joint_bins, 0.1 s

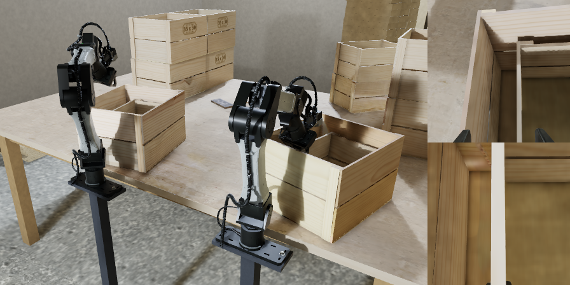R joints 5 79 59 -37 11 17, 354 -312 154, 56 -14 -81, -27 -96 -2, 7. L joints 42 64 71 -48 15 24, 267 490 291, 72 29 -63, 25 -95 -16, 47. Camera -781 -699 687, 77 50 -40, 55 -84 0

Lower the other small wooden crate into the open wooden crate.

128 128 128 128 128 128 0 128 128 128 128 128 128 131
